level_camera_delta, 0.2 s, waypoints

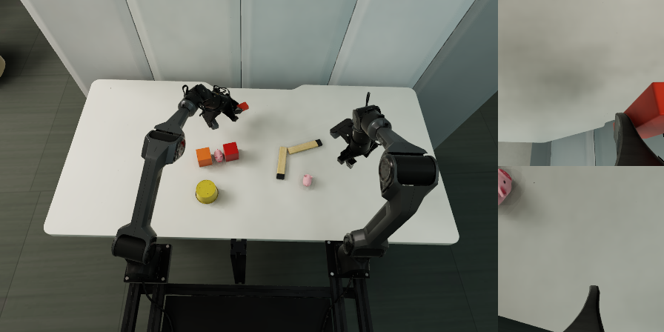R 372 878 493, 22 97 -6, 82 -15 55, 60. L -29 956 760, 61 71 35, -49 -1 87, 29. Camera 1021, 2 88 47, 100 -2 0

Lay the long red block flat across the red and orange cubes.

R500500500500500500499 L500500500500500500488
